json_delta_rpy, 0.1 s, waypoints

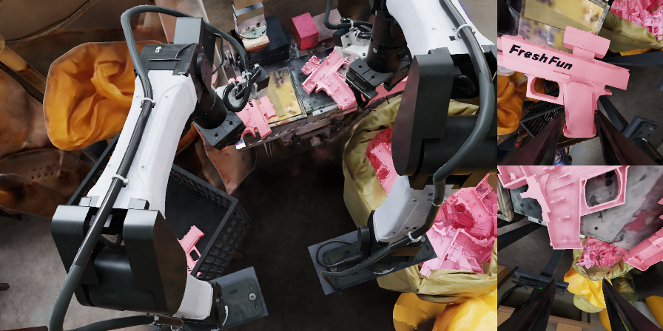R 272 -266 63, -16 3 -99, 30 -95 -8, 62. L 295 23 79, 4 -16 -99, -95 -32 2, 47. Camera -10 0 694, 34 1 -94, -30 -94 -12

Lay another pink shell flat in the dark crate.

{"right": {"position": {"x": 0.1, "y": 0.0, "z": 0.2}, "rotation": {"roll": 0.0, "pitch": -0.3, "yaw": 0.1}}, "left": {"position": {"x": -19.6, "y": 37.4, "z": 1.3}, "rotation": {"roll": -1.1, "pitch": -1.2, "yaw": 1.0}, "grip": 0.35}}
